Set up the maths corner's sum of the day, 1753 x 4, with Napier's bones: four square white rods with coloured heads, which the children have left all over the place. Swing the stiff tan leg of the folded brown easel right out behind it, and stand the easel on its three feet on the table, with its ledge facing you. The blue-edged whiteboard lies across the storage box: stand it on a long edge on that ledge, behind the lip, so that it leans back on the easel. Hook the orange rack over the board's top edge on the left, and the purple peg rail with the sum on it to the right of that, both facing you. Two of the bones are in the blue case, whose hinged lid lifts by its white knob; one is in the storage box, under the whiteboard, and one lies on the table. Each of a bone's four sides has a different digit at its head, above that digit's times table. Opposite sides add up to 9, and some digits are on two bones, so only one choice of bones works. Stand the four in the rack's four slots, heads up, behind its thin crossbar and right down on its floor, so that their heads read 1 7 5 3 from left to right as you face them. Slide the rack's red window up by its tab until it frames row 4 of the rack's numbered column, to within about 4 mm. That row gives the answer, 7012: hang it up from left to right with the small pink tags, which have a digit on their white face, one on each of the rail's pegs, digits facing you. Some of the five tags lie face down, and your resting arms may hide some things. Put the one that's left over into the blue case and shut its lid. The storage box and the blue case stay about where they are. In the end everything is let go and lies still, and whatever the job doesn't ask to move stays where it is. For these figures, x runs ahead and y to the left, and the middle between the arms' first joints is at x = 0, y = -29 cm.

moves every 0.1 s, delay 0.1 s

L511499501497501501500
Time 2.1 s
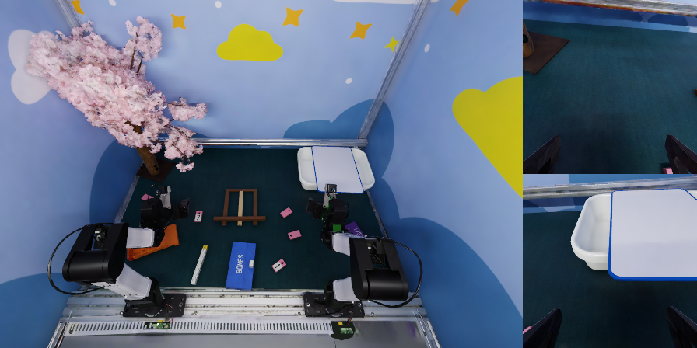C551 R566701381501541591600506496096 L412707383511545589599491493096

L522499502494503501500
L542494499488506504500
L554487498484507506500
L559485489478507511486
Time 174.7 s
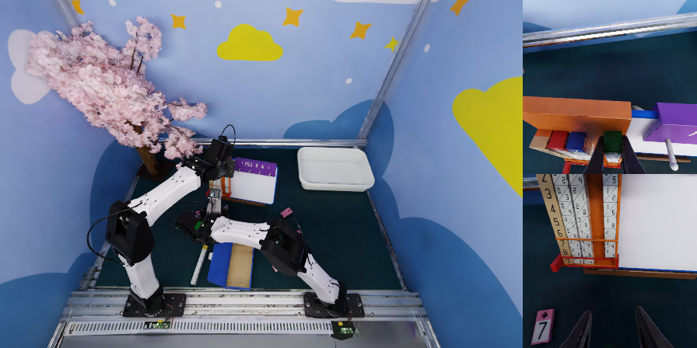C551 R462694367514548586599501484039 L467671402509569572599503485016

hold
hold
hold
L500499500500500500521
L500500500500500500521
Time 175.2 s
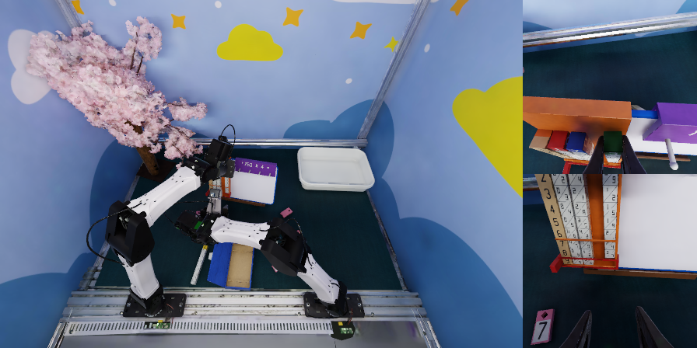C551 R462694367514548586599501484039 L467671402509569572599503485017

L500499501500500500517
L500497503
L499496505
L499495505
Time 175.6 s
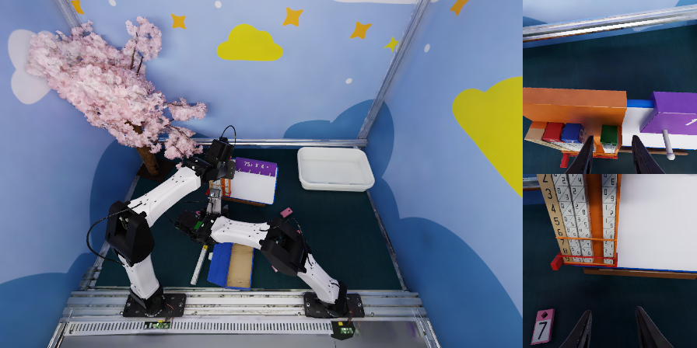C551 R462694367513548586599501484039 L468672400510571570599502484035

L498488498
L497481490
L496466477503499499500
L495454466504499499500
R508497502498500501500 L494443457505500499500
R517495505495500501500 L493438453506501500500
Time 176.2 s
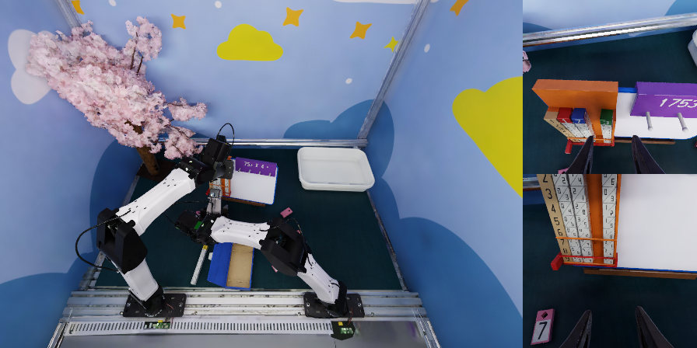C551 R462694367513549586599501484039 L468662393512569572598501483035

R536490506490500501500 L491439447506502500500
R551481507487500502500 L490443442505502501500
R568474506484500504500 L487452435502504501500
R575474500482499505500 L485458432501505502500
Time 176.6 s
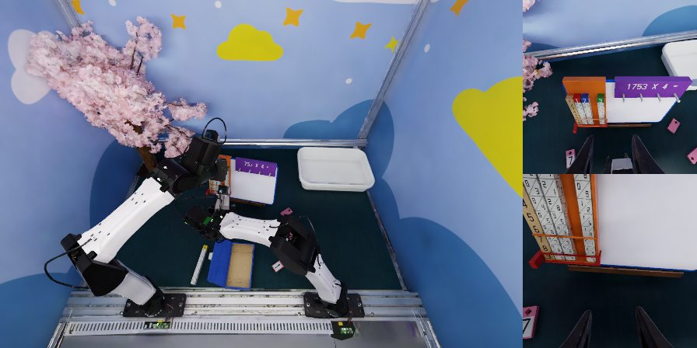C551 R472692368513557581599500484039 L468639376519561577597498477035

R577481492481497505500 L481470427499507504500
R575487487481496504500 L479478424497508505500
R575493484482495503500 L476492422494510507500
R575495483484494503500 L473501422493512509500
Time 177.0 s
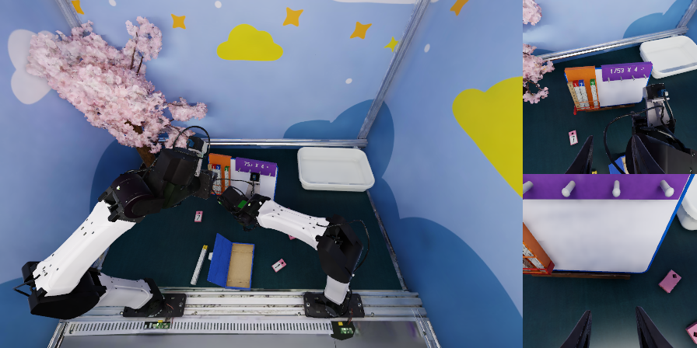C551 R498683367510570571598504482039 L464625351530558576594497465035

R575496483487494503500 L469517424490514513506
R574495484489494503500 L467527427489516516506
R573495486492494502500 L474532439489516516505
R572496487494494501500 L482535448490515514500
